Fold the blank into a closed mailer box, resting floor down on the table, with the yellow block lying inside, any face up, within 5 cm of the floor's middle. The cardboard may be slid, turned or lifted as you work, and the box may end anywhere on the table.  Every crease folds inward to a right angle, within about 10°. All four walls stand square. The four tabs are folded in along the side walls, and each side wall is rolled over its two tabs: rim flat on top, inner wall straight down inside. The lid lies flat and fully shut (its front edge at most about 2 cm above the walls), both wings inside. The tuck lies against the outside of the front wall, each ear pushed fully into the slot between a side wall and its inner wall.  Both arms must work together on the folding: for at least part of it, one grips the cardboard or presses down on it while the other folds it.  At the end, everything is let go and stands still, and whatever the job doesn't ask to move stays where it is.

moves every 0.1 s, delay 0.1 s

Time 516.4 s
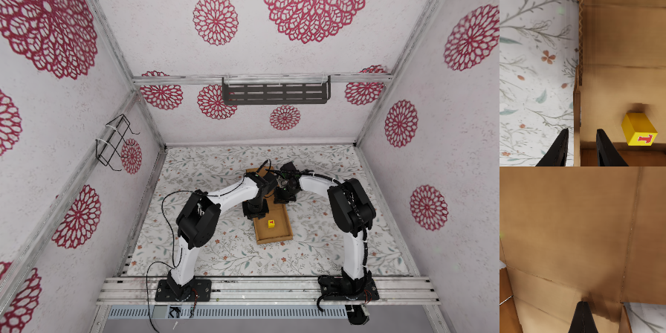C551 R525721373458591507590541513000 L502712347500600493599501514030

L497503497497501499500
L497503497497500499500
L497503497497500499500
L497503497497500499500
L497503497497500499500
L497503497497500499500
L498502498
L499501499
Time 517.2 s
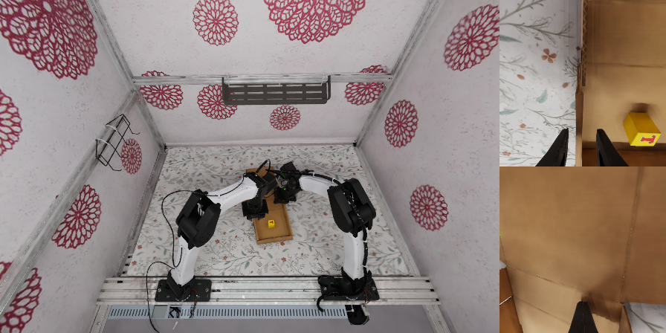C551 R525721373458591507590541513000 L502713347500600492599501514030

hold
hold
hold
L499500499500501496514
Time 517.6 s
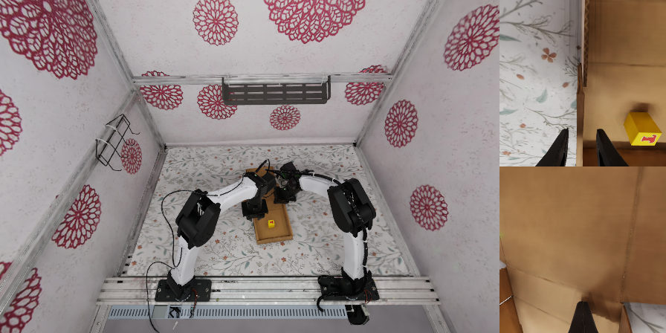C551 R525721373458591507590541513000 L502713346501600491599500514030

R500500500 L499500498501500492514
L499498499502500489508
L504489502505500485500
L509482507508501481506
